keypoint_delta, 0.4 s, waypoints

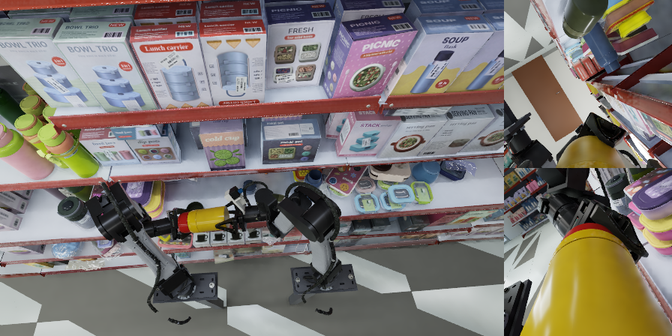R -125 905 322, -98 18 -5, 5 50 87, 81. L -233 959 334, 89 31 33, -14 -50 85, 67. Camera 1181, -2 87 50, 100 2 0

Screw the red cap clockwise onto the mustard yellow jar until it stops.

R501500499500507521500493481 L511497496506503483503485506
